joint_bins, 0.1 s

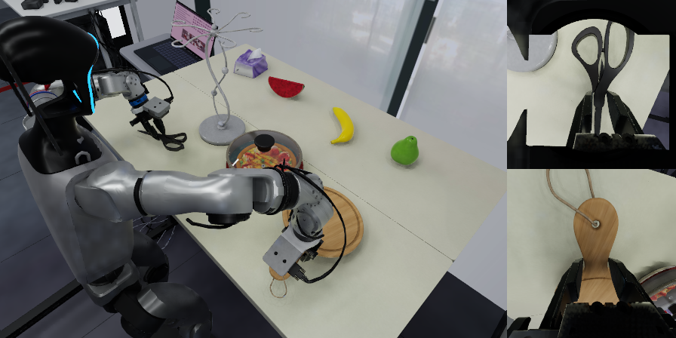R joints -100 -77 126 32 -85 -55 -43, 248 -318 55, 5 19 -98, -8 98 18, 37. L joints -30 81 -24 -7 -18 30 -68, 259 216 47, 15 -37 -92, -96 -28 -4, 21. Camera -75 -530 666, 49 51 -70, 72 -69 0

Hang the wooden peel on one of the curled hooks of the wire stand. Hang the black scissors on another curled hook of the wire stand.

123 125 126 129 133 120 122 0 129 127 135 139 121 122 127 0
